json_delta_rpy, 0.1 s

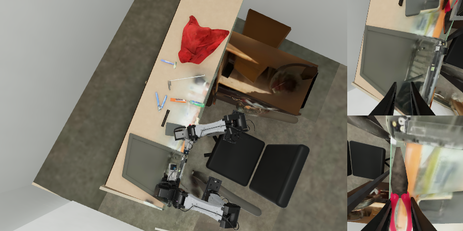R 253 -51 25, -4 14 -99, 99 12 -2, 35. L 301 200 134, 38 -32 -87, -91 -27 -30, 29. Camera 328 23 1463, 5 -12 -99, -93 -36 0

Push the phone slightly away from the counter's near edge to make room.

{"right": {"position": {"x": 0.5, "y": 0.1, "z": -2.8}, "grip": 0.00}, "left": {"grip": 0.31}}
